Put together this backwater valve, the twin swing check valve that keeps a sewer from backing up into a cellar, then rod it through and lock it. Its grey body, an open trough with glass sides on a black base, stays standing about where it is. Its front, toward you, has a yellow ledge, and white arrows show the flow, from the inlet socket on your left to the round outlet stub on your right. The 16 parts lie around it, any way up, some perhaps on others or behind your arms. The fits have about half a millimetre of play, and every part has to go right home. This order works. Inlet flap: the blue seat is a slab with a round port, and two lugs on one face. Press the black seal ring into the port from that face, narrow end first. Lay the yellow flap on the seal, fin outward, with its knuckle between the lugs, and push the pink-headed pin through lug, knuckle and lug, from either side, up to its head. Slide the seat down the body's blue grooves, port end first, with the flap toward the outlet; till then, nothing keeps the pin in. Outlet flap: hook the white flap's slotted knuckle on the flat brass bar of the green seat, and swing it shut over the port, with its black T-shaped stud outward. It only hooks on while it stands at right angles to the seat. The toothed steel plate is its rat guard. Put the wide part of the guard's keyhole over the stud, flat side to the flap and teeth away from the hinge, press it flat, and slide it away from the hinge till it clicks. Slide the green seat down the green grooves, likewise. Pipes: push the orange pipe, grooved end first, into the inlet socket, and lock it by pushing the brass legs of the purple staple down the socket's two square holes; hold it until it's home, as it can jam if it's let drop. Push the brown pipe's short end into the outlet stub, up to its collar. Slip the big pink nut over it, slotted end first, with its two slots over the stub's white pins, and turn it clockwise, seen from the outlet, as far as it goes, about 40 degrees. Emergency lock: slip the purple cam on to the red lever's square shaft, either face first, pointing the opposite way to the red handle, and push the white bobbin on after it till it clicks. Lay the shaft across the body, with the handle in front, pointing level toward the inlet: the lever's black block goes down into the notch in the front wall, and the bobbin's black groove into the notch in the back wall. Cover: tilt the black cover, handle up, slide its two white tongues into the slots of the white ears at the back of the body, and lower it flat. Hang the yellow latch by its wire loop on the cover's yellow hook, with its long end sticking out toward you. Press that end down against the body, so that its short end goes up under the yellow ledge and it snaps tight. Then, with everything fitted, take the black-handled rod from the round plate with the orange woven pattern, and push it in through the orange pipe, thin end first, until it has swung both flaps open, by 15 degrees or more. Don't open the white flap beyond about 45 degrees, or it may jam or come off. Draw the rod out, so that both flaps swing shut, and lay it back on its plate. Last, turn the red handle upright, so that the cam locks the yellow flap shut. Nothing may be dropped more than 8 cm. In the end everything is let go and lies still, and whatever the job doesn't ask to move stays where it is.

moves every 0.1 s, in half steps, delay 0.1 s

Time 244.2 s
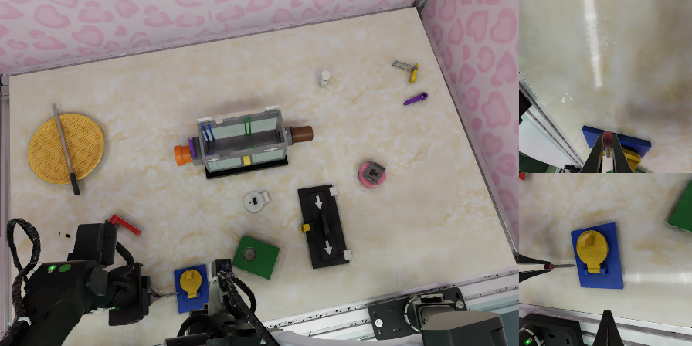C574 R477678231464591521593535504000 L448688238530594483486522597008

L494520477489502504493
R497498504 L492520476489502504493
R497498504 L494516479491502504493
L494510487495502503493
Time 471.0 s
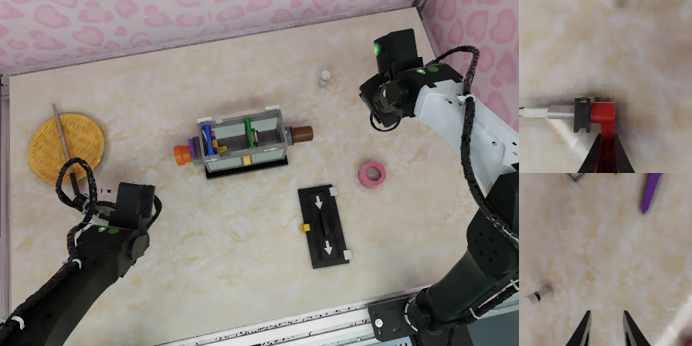C574 R571676341514592537556523421029 L427690278456586527554502584011

R606524532505534442500
R583514522504526454500
R576510520506524458500
R571504521505522460500
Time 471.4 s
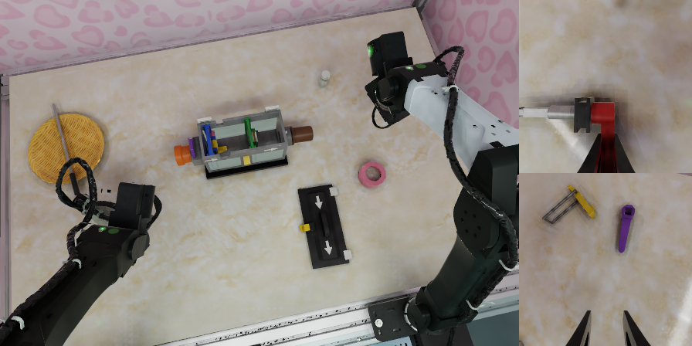C574 R582681344536587534551512415029 L427690278456586527554502584011

R569504525507522463500
R564506518505522464500
R557506513504520468500
R549502511504518470500
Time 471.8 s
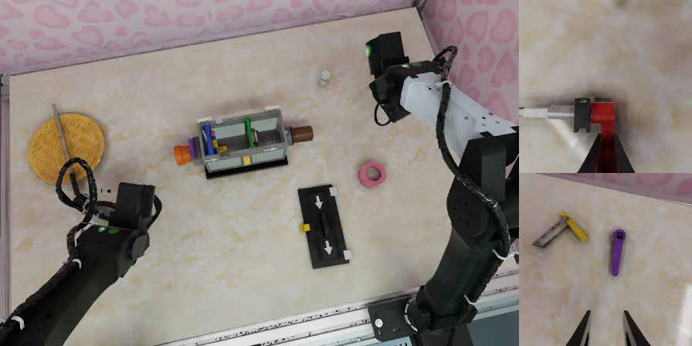C574 R588683347548582532547507412029 L427690278456586527554502584011

R547500509503516472500
R545500508503516474500
R546502506503514474500
R546502506503514474500
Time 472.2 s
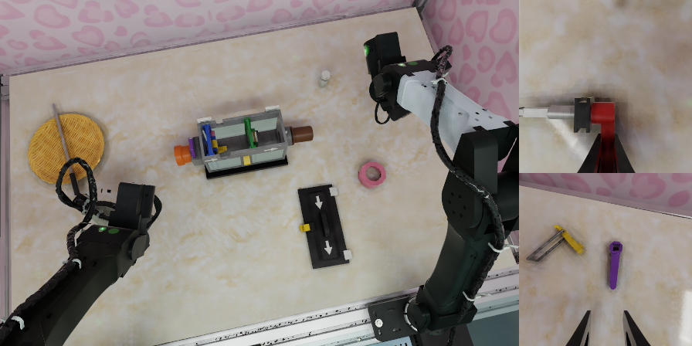C574 R591684349554578531544505410029 L427690278456586527554502584011

R540502503502512478500
R534500504501512482500
R528496503501510484500
R526496503501510484500
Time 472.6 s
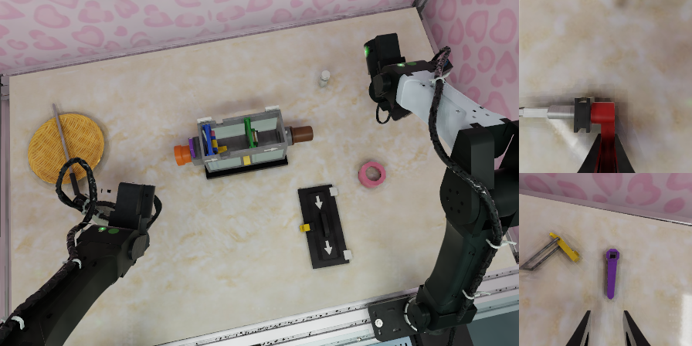C574 R593684349558576530543504410029 L427690278456586527554502584011

R525498498501508484500
R525500497499508484500
R521500496498508487500
R517498497500506490500
